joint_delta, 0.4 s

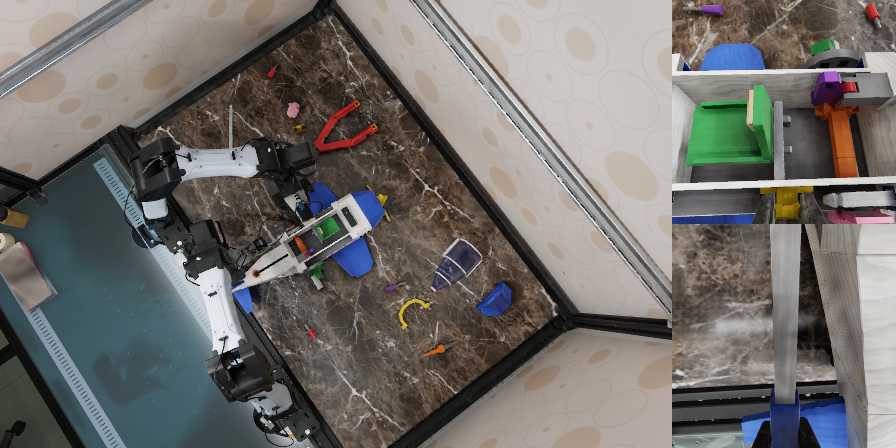R joints 78 115 91 -65 0 80, 86 65 91, -1 0 -100, -8 -100 0, 13. L joints -21 108 72 -39 46 69, 319 57 107, -9 -73 -68, -99 12 1, 14. Camera 262 -157 1346, 9 12 -99, 81 -59 0

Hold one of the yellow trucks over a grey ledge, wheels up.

R497498497508507493496 L500493502496498498486
